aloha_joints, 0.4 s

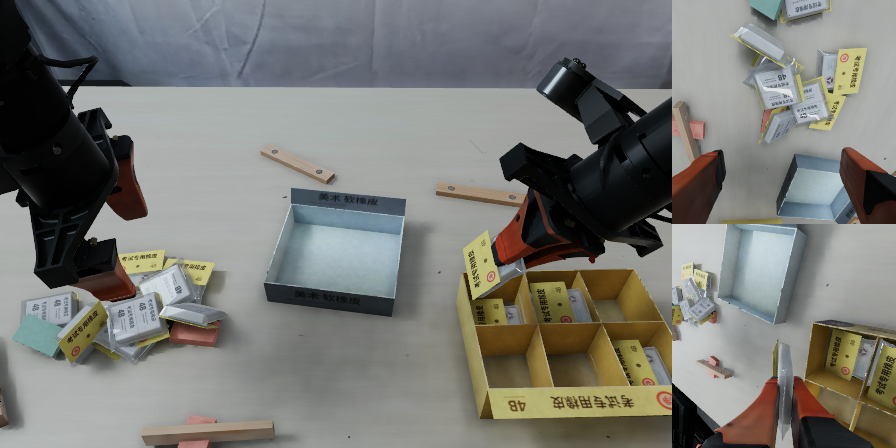R joints 3 100 -60 46 60 -29, 315 -147 122, 6 60 -80, 10 -80 -59, 8. L joints -7 97 -69 -13 60 -105, 316 173 124, 9 -20 -98, 99 13 6, 81. Camera -11 -12 476, 71 2 -71, 2 -100 -1
[-0.127, 1.695, -1.208, -0.228, 1.052, -1.828, 0.81, 0.052, 1.739, -1.045, 0.795, 1.043, -0.498, 0.08]

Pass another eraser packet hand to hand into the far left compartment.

[-0.153, 1.722, -1.207, -0.128, 1.035, -1.965, 0.82, 0.043, 1.803, -1.094, 0.718, 1.059, -0.419, 0.00]
